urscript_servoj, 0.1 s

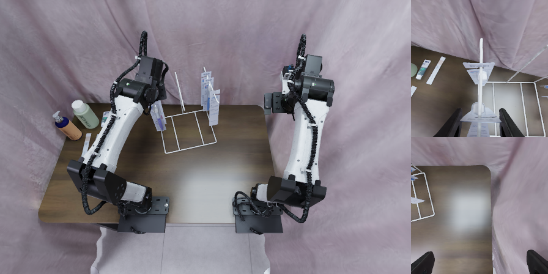R joints -13 76 99 -84 -5 -12, 271 -274 327, 48 -2 -88, 0 -100 2, 94. L joints -17 79 87 -58 -21 -23, 354 186 308, 68 18 -71, 24 -97 -1, 41. Camera -183 -11 907, 50 -1 -87, 0 -100 1
servoj([-0.2190, 1.3294, 1.7265, -1.4707, -0.0890, -0.2016]) # right
rq_move(0) # right
servoj([-0.2931, 1.3734, 1.5125, -1.0050, -0.3741, -0.3938]) # left
rq_move(144) # left

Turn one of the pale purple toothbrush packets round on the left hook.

servoj([-0.2163, 1.2861, 1.6715, -1.4391, -0.1266, -0.2234]) # right
rq_move(64) # right
servoj([-0.2752, 1.3760, 1.5213, -1.0084, -0.3714, -0.3809]) # left
rq_move(154) # left
